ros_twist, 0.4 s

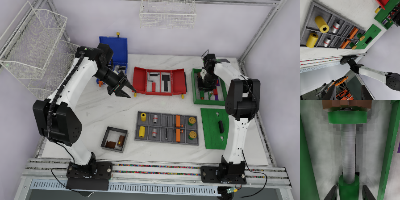R 459 -263 22, 8 0 -100, -2 -100 0, 33. L 286 126 237, -12 -70 -71, 54 -64 54, 32. Camera -110 45 853, 51 0 -86, 3 -100 2

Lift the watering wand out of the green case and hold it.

right_twist: {linear: {x: -0.001, y: -0.001, z: -0.013}, angular: {x: -0.01, y: 0.03, z: 0.00}}
right_gripper: {position: 0.000}
left_twist: {linear: {x: 0.000, y: 0.000, z: 0.000}, angular: {x: 0.00, y: 0.00, z: 0.00}}
left_gripper: {position: 0.032}
